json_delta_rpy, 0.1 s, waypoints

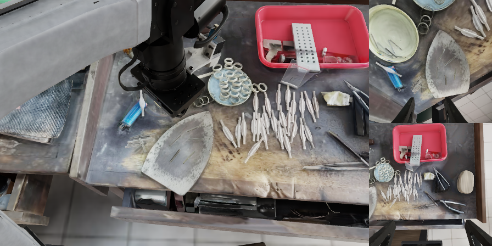R 271 -296 298, 46 0 -89, -1 -100 0, 95. L 285 54 116, 1 -1 -100, -66 -75 0, 40. Camera 54 0 551, 41 6 -91, 8 -100 -4

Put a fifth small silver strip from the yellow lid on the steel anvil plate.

{"done": true}
